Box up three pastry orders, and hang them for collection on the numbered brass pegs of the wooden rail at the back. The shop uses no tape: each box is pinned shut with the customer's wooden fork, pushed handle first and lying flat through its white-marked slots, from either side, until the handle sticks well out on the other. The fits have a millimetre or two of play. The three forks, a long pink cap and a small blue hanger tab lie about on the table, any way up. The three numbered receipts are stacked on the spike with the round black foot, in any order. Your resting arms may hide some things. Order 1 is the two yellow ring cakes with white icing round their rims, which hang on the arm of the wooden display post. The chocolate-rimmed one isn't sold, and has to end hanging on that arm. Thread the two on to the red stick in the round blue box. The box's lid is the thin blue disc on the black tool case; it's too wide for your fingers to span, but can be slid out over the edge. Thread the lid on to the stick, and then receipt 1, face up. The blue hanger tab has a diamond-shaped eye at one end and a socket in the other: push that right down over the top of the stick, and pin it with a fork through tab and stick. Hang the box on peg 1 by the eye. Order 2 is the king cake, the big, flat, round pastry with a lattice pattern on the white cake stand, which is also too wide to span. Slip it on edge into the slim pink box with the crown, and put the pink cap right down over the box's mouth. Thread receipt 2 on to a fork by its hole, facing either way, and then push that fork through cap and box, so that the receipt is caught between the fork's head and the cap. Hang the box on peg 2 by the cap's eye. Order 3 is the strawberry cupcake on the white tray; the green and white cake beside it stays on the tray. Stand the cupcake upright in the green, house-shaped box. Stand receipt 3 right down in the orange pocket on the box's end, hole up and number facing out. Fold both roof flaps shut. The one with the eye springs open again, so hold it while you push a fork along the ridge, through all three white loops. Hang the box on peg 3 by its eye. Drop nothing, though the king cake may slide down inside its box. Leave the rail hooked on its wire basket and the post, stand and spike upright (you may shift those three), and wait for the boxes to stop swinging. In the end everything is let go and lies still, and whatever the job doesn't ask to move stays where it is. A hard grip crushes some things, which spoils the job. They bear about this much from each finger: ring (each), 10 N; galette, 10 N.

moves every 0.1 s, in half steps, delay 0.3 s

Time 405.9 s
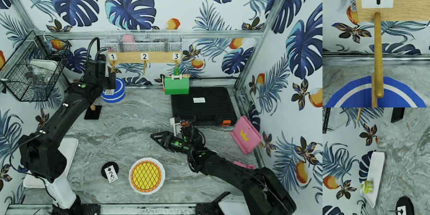C551 R487675348412523542533593518047 L434645413500551586600501500030

L501504502
L502504506
L502506509
L506508513
L506510518
L506508518
L505500516
L506492513
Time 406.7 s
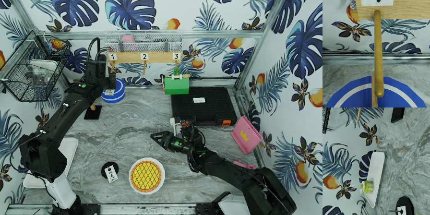C551 R487675348412523542533593518047 L434646413500552585600501500030

L504486512
L504486512
L504488512
L504490512
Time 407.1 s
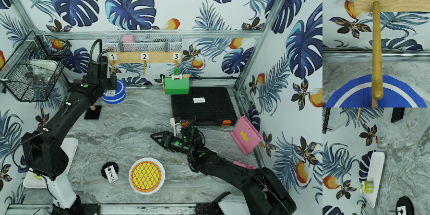C551 R487675348412523542533593518047 L435648414500554584600501500030

L505490509
L502492506
L502492503
L501494502
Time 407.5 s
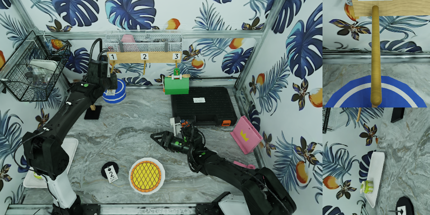C551 R487675348412523542533593518047 L435648415500553585600501500030

L501496502
L501496502
hold
hold
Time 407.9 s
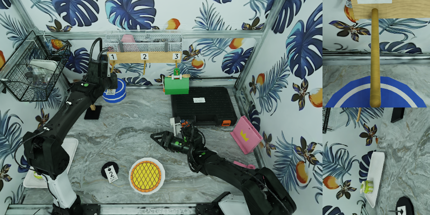C551 R487675348412523542533593518047 L435647416500552585600501500030

hold
hold
L500500503497502500500
L499502506
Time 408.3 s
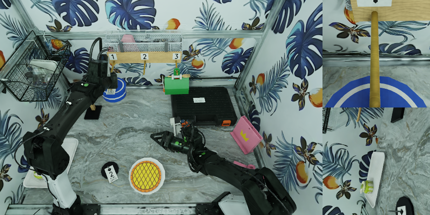C551 R487675348412523542533593518047 L435647416500552586600501500030

L500504510
L497512512
L496516511494500502500
L497516512494500502500
L498516517
L498516520
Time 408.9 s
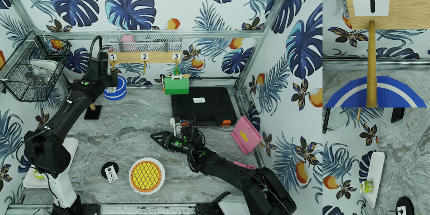C551 R487675348412523542533593518047 L436645417500551586600500499030

L499516521
L501514524
L500514526
L500514526
